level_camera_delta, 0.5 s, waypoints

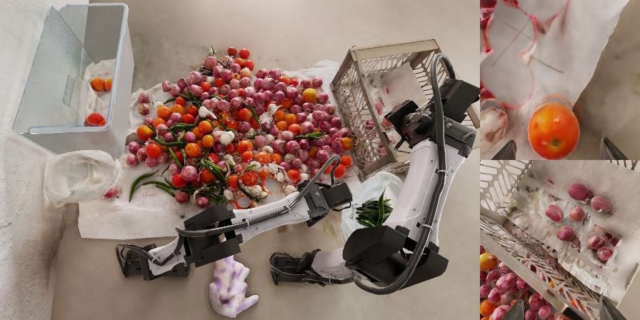R 449 578 327, 33 77 55, 68 22 -70, 57. L 222 785 129, 21 97 14, 54 0 -84, 63. Camera 837, 1 94 34, 100 -1 0

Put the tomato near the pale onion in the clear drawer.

R500500500500501501499 L497525503499500502501
